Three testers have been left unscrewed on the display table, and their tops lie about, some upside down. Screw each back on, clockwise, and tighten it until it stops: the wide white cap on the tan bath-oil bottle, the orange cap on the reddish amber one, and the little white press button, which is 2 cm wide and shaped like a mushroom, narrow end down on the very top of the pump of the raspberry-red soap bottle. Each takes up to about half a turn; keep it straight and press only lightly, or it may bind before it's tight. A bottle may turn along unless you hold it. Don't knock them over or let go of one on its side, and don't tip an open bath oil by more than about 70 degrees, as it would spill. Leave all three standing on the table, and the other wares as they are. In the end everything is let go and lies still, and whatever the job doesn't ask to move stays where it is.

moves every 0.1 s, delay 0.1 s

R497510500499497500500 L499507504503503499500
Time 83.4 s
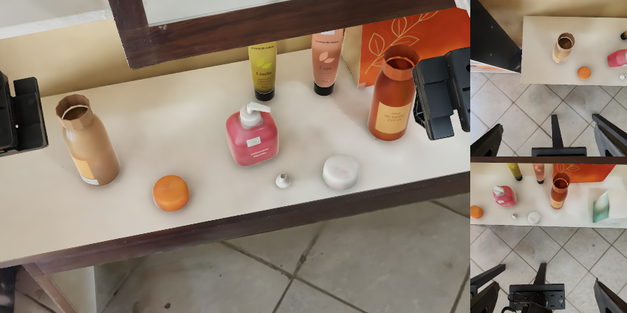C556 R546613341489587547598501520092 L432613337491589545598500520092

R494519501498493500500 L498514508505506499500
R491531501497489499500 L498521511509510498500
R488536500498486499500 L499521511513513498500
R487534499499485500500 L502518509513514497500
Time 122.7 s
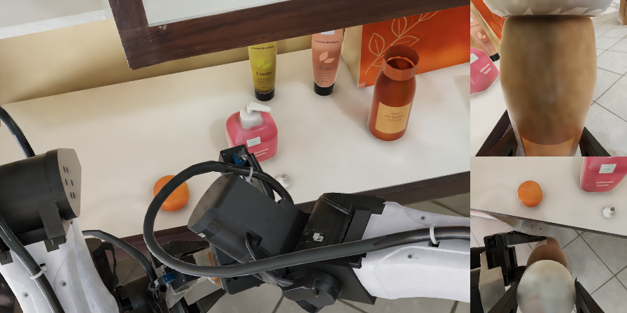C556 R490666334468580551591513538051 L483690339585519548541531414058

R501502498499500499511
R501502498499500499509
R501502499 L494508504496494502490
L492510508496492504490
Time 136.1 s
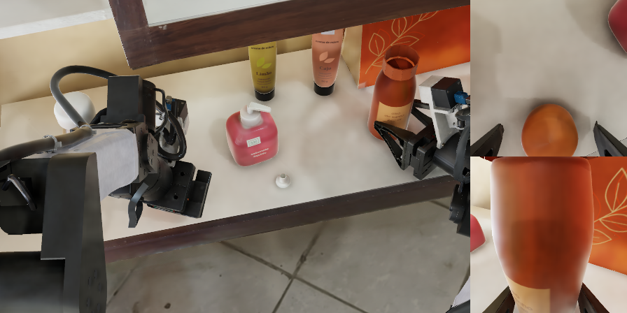C556 R545680392435510576576502565057 L463687365510593535596500472091

hold
hold
hold
L500499501500500500460
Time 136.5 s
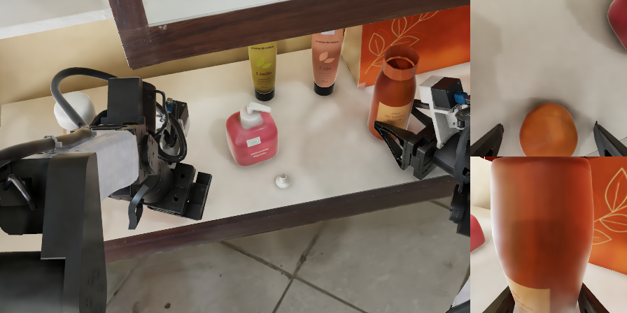C556 R545680392435510576576502565057 L463687364510593535596500472091

L500499501500500500460
L500499501500500500460
L500499501500500500460
L500499501500500500460
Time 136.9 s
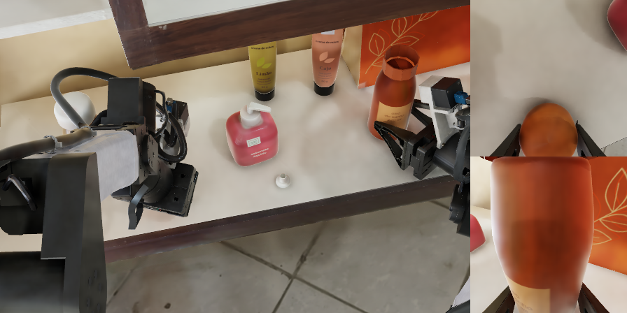C556 R545680392435510576576502565057 L463687364510593535596500472052

L500499501500500500460
L500499501500500500460
R500494500
R500490500
R500487501
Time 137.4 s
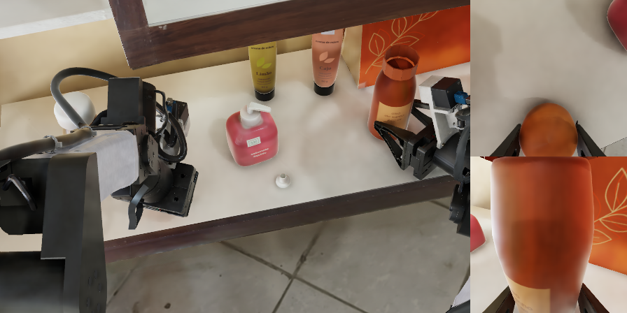C556 R545680392435510576576502565057 L463687364510593535596500472052

R500484500
R500482500
R500479501503500499490
R500477502504500498490
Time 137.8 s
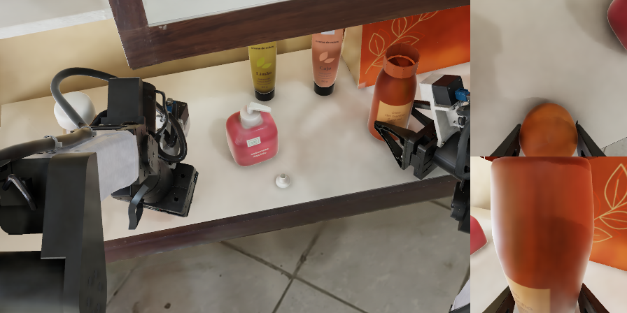C556 R545680391436512575576506564057 L463687364510593534596500471052

R500476503505500498490
R501476503507499498490
R501477504508499497490
R501477504508499497490
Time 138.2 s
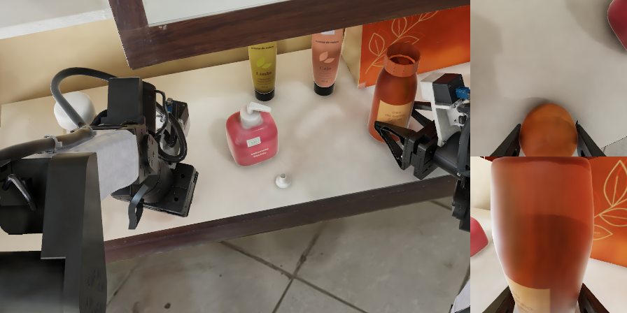C556 R545680391436514576577509563057 L463687364510593534596500471052

R501477504508499497490
R501476505508499497490
R500480504507499498490
R500488502505499499490
R499495501
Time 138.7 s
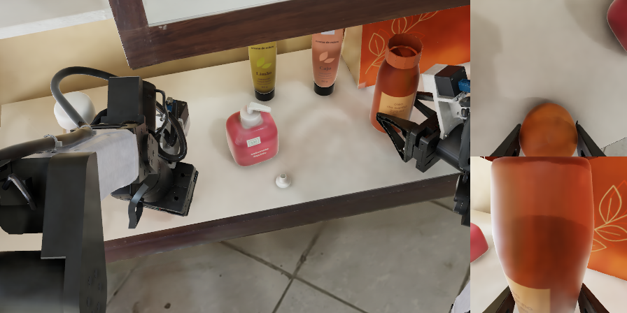C556 R545675392436511576577504564057 L463687365510593534596500471052

R499497501
R499498501
hold
R495497497501498500490 L499494500
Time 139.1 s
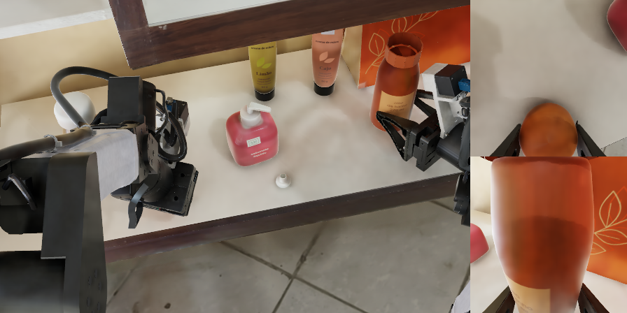C556 R545674392436510576577502564057 L463687365510593534596500471052

R490495492501497500490 L499489500
R480493484501494499490 L497485496501493499490
R472492476501491499490 L495482493502488497490
R468493473502489498490 L493478488503480495490
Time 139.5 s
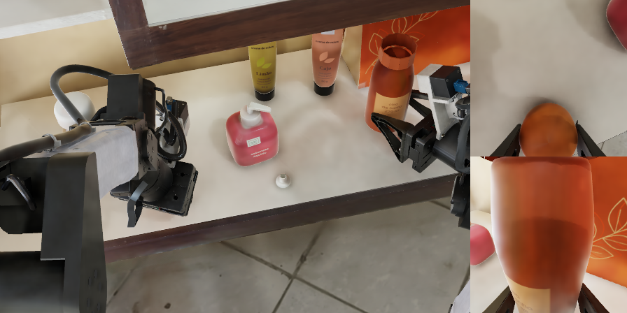C556 R541672389433510574574501567057 L463686364510594533596499473052

R468497472502489498490 L491477483503475494490
R469499472502490498490 L490481477501472493490
R469500472502490497490 L487485473499470493490
R470500471502490497490 L485486472499468492490
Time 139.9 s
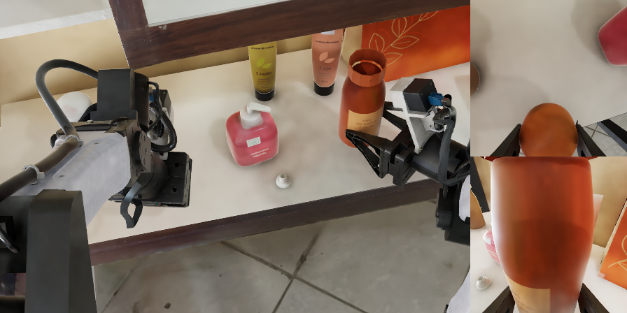C556 R530670381425509565566499576057 L463677361510592538599493491052

R470499471503490497490 L482485472500467492490
R471500470502490498490 L482485471500467493490
R471500470502490498490 L482484471500467493490
R471500471502490498490 L485483470500467493490
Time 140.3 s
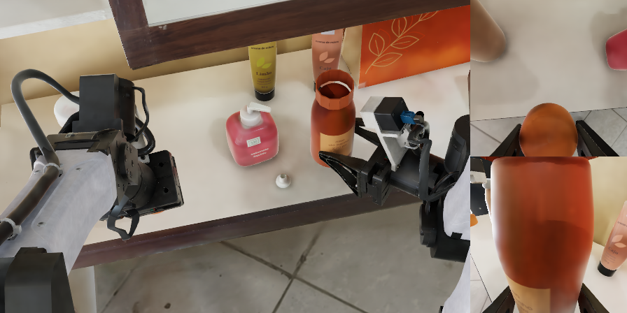C556 R520669372418509556556495583057 L460671354507591540597484518052

R471500471502490497490 L486482469500467493490
R471502472502490497490 L490481470500467494490
R471504473502491497490 L493480472500467495490
R472507475501492496490 L498477476499466496490
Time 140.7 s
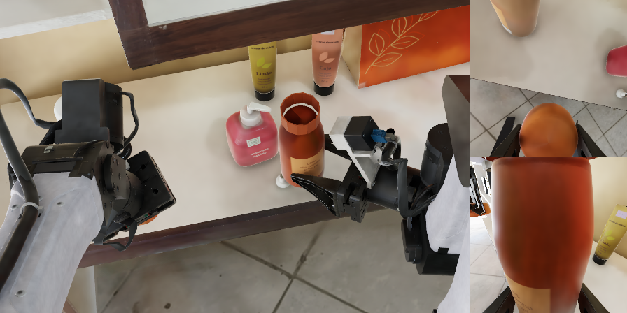C556 R509667364411509545544491589057 L458663346503591541587478544052

R473508477500492496490 L502472481500466497490
R474507479501493495490 L505464490502466499490
R475508478500494495490 L505461494503465500490
R476509478501494495490 L507460496503464501490
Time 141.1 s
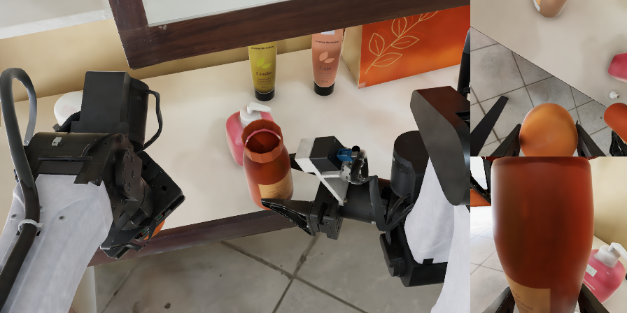C556 R498667355406510533531488594057 L461655338496594534571479567052

R477510478501494495490 L507462498502463501490
R476514480500494494490 L508466498501463501490
R475516480500494494490 L509467498501463501490
R475518485500494493490 L507471499503467501490
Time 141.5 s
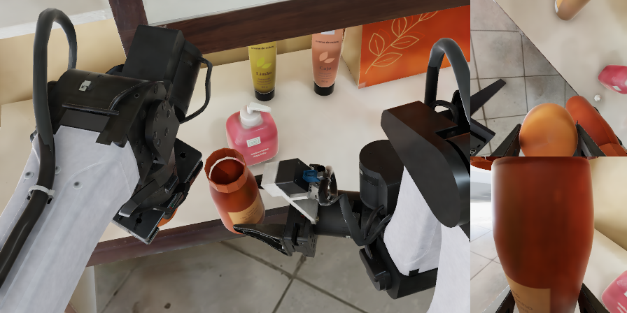C556 R488668347403513521519485597057 L467643335487596526550483585052

R477521490500496493490 L505477500504471501490
R480521495501497493490 L505482500504477500490
R487517501501500495490 L499489499504483502490
R490517503500501495490 L497500502504488502490
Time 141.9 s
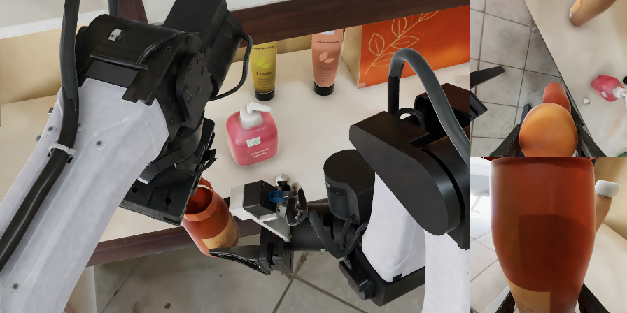C556 R480671342402517513510483598057 L471636334482596522528483594052

R491518502499500495490 L496507502503492503490
R490517501500500496490 L495511501501495504490
R492517501500500496490 L495514501500496504490
R495515502499501496490 L493514499499497504490
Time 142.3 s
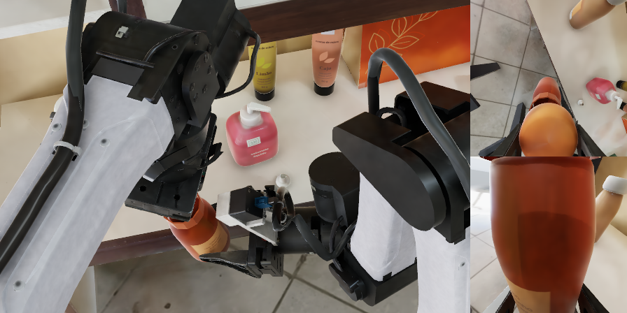C556 R477674341403520511508482598057 L472636335482595524523481595052

R497511504500501497490 L493514499499497504490
R499509505 L494514499499497504490
R499510503499501498490 L494515499499497504490
R500510503498501498490 L494515498499497504490
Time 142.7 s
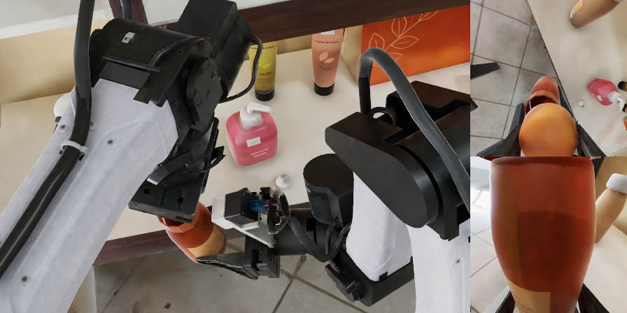C556 R476674341403520511507481598057 L472638335482595524522481596052

R500510503498501497490 L494513498499497504490
R500507502 L493510497499497504490
R500504502 L493509497500498504490
R500503501 L493508497500498504490
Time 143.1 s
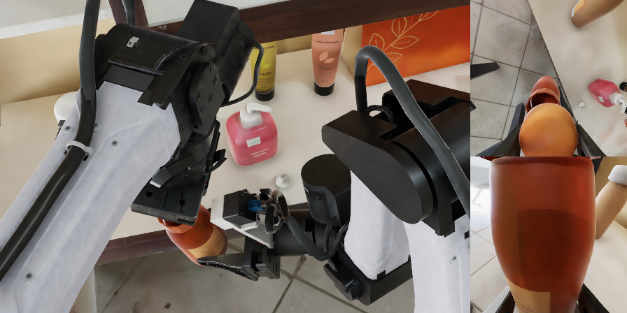C556 R476676342403522511507483598057 L472640336481595523522481596052

L493507497500498504490
L493506497500498504490
L494504498500498503490
L496501499
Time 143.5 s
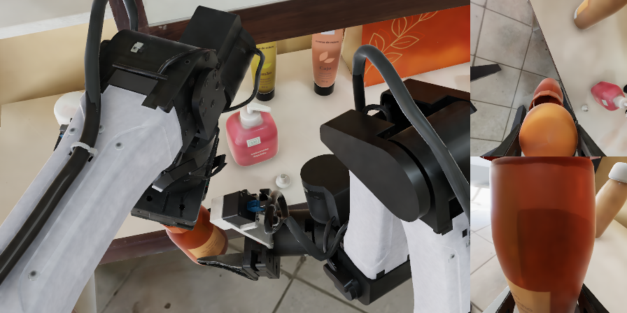C556 R476677342403523512508482598057 L471641335479595522522482596052

L498500500
hold
hold
hold
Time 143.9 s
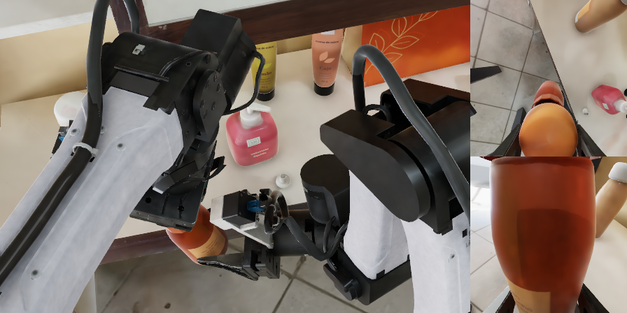C556 R476677342403523512508482598057 L471642335477595522521482596052

hold
L499501499502500500490
L498503498503500499490
L499504498
L499503499
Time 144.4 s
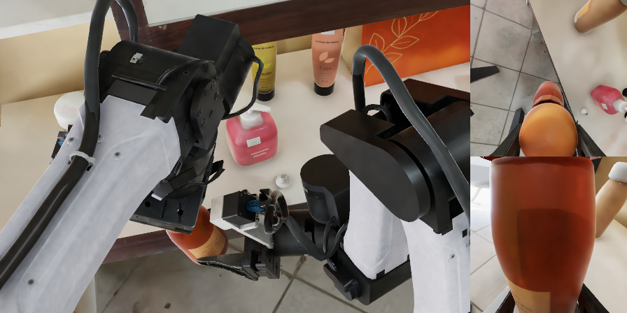C556 R476677342403523512508482598057 L470643335478594524521480596052

L500504500
L500503501
hold
hold
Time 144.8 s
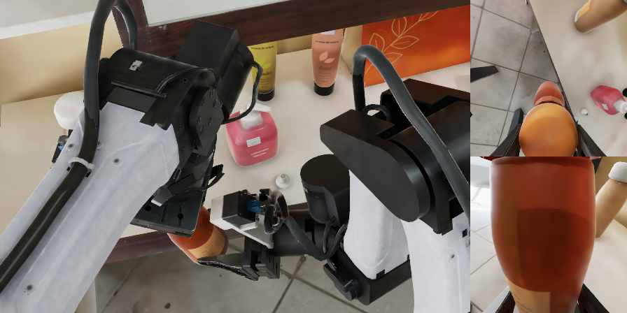C556 R476677342403523512508482598057 L470644335478594525521479596052

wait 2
L499502500
L499504501
L499505501
L499504501
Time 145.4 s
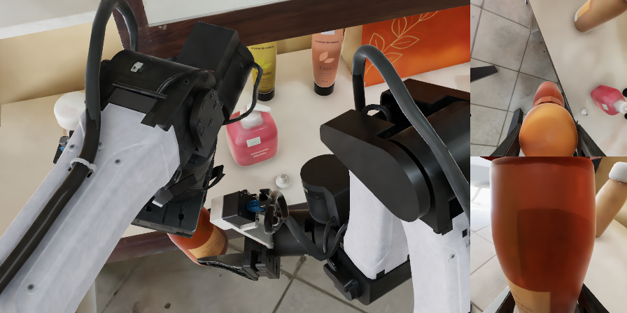C556 R476677342403523512508482598057 L471644335478594525521479596052

L499504500
L500505500
L500505500
L500505501
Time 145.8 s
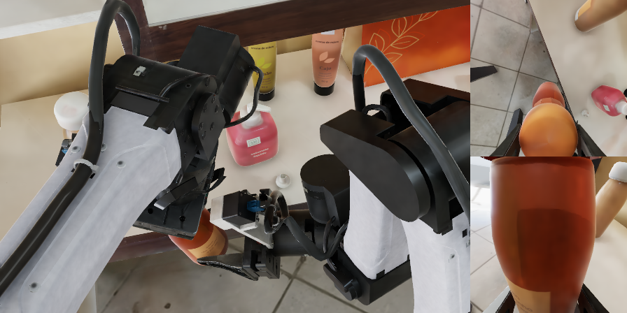C556 R476677342403523512508482598057 L471646335478594525521479596052

L500504501
L500504501
L500505501
L500507501
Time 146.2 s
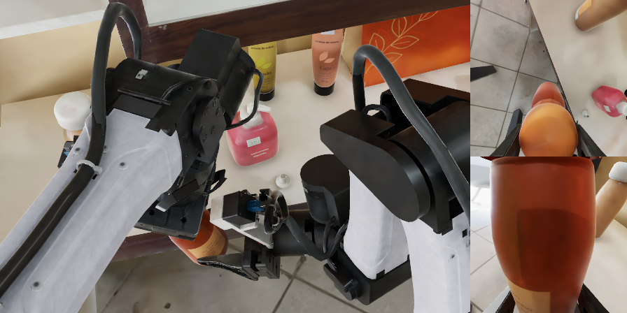C556 R476677342403523512508483598057 L471647336478594525521479596052

L500508501
L500509501
L500508501
L500508501
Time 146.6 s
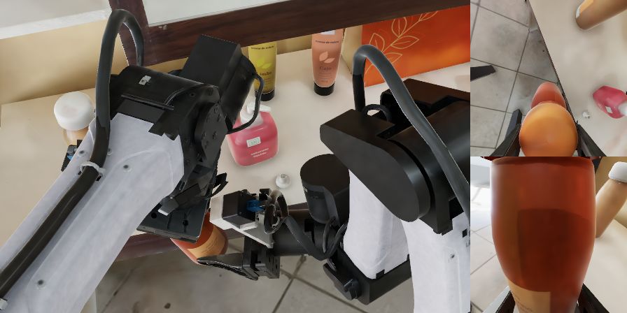C556 R476677342403523512508482598057 L471649336479594526520479596052

L500508501498504502490
L500509501498509502490
L500510501498515503490
L499510501498521504490
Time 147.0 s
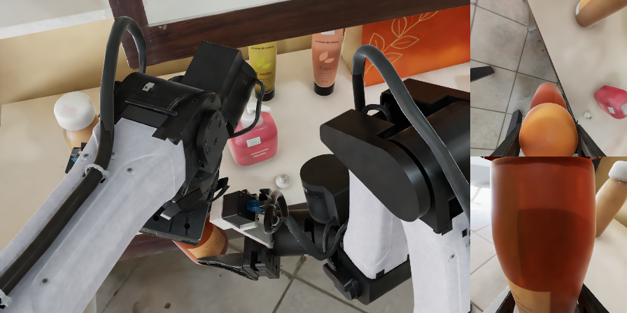C556 R476677342404523512508483598057 L471651337479594527524478595052

R499497499 L500509499497520504490
R499496498 L501508498497523504490
R499496497 L501507497498526505490
R499495497 L502507497498529505490
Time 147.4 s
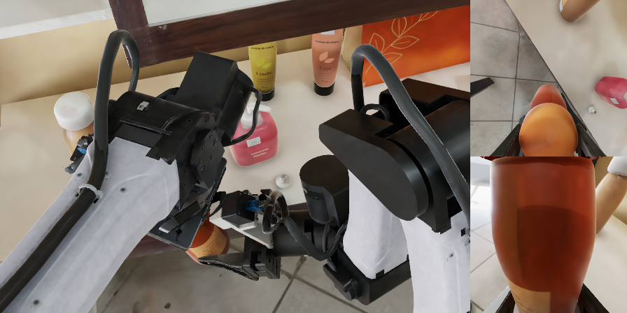C556 R477678343404524513509483598057 L471652337481592533542477588052

R499495497 L502507497498530505490
R499496498 L502506498498530505490
R499496499 L501505498498531505490
R500497500 L501504499499531506490
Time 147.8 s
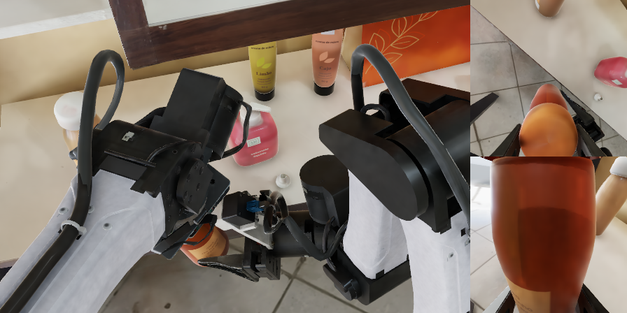C556 R476678342404524511508484598057 L471653337487591540565478573052

R500497500 L501503499500531506490
R500497501 L501503499500531506490
R500498501 L501503499500531506490
R500498501 L501503499500532506490
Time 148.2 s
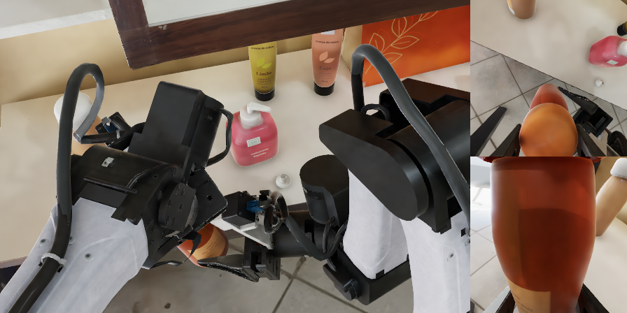C556 R476678342403523511507484598057 L472653337494589545583480551052

L501504499500532506490
L501504499501532506490
L501504499501532506490
L501504499501532507490
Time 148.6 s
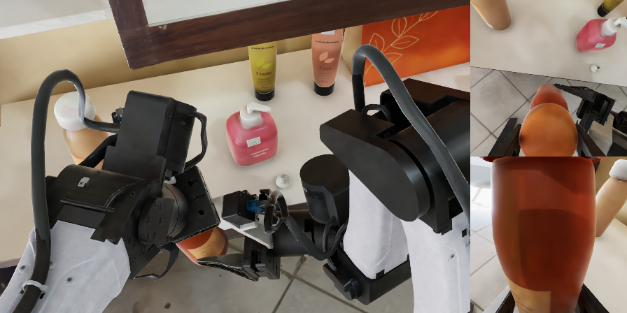C556 R476677342403523511508483598057 L472652337504587549595482525052

L501505499501532507490
L501505499501532507490
L502505499501532506490
L502505499502532506490
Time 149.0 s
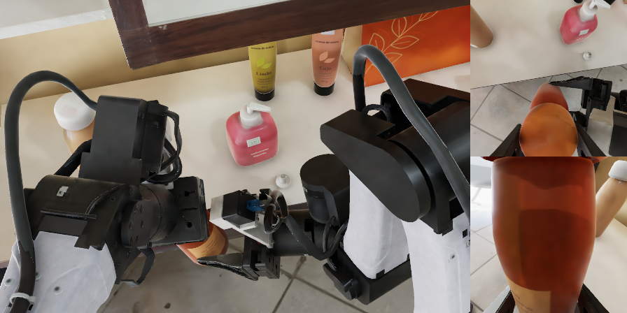C556 R476677342403523512508483598057 L472652337513586549599487497052

L502506499502533506490
L502506498502533507490
L502506498502533507490
L502506498501533507490
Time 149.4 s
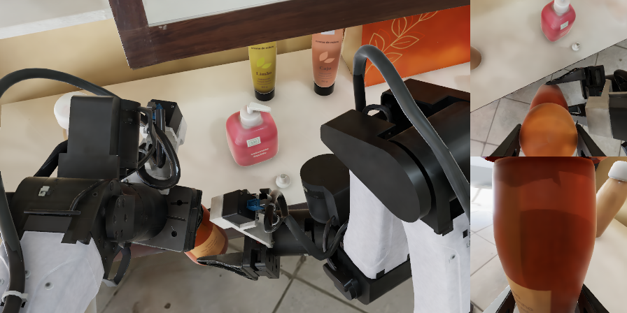C556 R476677342403523512508484598057 L472652338523585548595492469052

L502505498501533506490
L502504498501534506490
L502503499503535507490
L502503499503535507490
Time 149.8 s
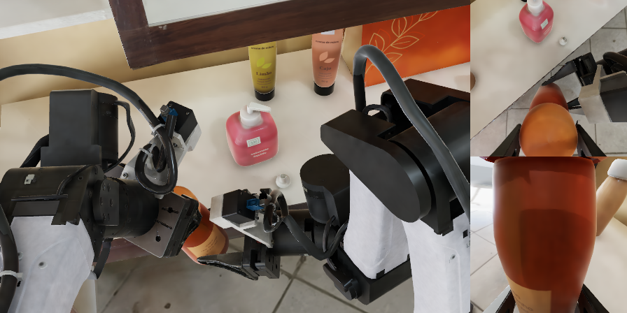C556 R476677342404523512509484598057 L472652338532585543583497445052

L502503499504535507490
L501503499504535507490
L501503499504536507490
L501503500504536507490
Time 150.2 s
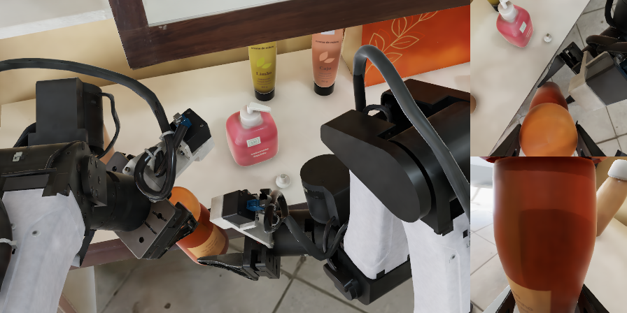C556 R476677342404523512508483598057 L472652338538585536566502424051

L500500500500500500490
L500500500500500500490
R499499498 L500501498
R500500500
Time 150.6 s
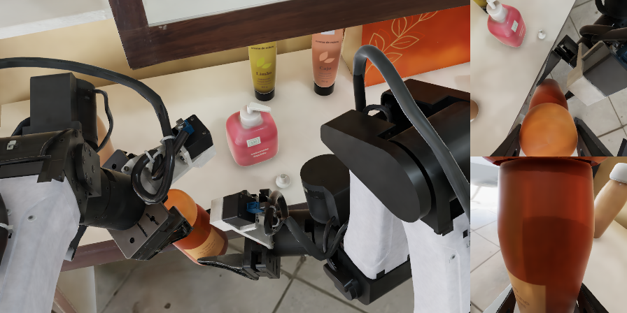C556 R476677342403523512507481598056 L471652337539586533559504419051

hold
L500504501497496498490
L500508501495491497490
L500511501493487496490
L501511501493488496490
L501510501493487496490
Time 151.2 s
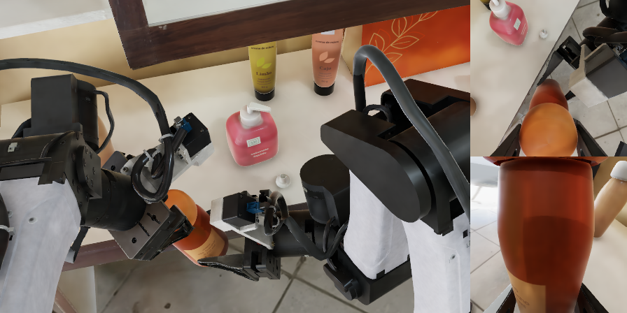C556 R476677342403523511507482598056 L471653337538586533563502423051

L501509500494486496490
L501509500494489496490
L501509499495492497490
L501509499496501499490
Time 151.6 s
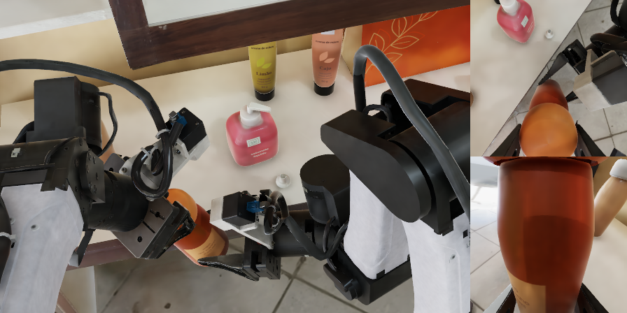C556 R476677342404524512508483598056 L471653338537586535571499429051

L501509499497508500490
L501509499498515501490
L502508499499521503490
R499498499 L502508498500526503490
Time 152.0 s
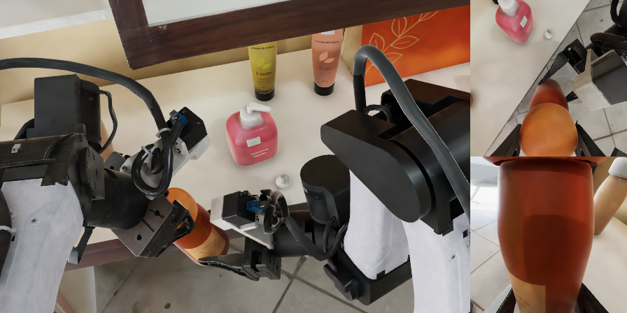C556 R477678342404524512509483598056 L471653338538586533568499426051

R499498499 L502508498501528503490
L502508498502530504490
R499499499 L502508498503531504490
R499498498502498501490 L500500500500500500490
